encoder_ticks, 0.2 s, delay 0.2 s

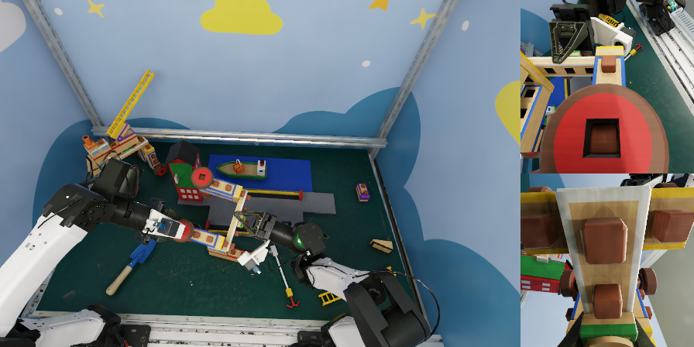R joints 31 80 25 73 -42 -101, 250 -31 268, 28 93 22, -43 -8 90, 31. L joints -24 70 79 -70 41 82, 195 101 282, 8 -74 -66, -88 26 -40, 31. Camera -115 -76 901, 62 -1 -78, 3 -100 3
2398,2954,2329,2879,1573,904,31,1773,2842,2944,1253,2511,2977,31

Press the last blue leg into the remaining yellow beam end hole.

2393,2953,2327,2872,1568,901,0,1775,2838,2945,1252,2501,2977,62
